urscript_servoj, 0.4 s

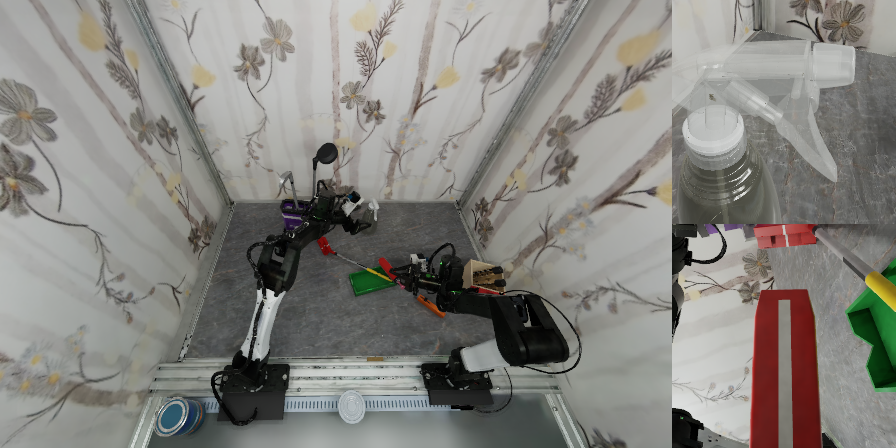R joints 4 85 23 37 -62 76, 288 -137 129, 36 90 -22, -23 -14 -96, 27. L joints -23 138 107 7 47 15, 530 -49 153, 28 -91 -30, -95 -30 4, 96. Camera -112 73 897, 63 -2 -78, -1 -100 1
servoj([0.0614, 1.4799, 0.3956, 0.6376, -1.0805, 1.3236]) # right
rq_move(184) # right
servoj([-0.4011, 2.4001, 1.8614, 0.1150, 0.8272, 0.2581]) # left
rq_move(2) # left

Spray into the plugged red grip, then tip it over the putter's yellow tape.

servoj([0.0968, 1.4249, 0.7143, -0.2546, -1.0080, 1.1742]) # right
rq_move(255) # right
servoj([-0.3925, 2.3540, 1.8516, 0.1121, 0.8415, 0.2794]) # left
rq_move(0) # left
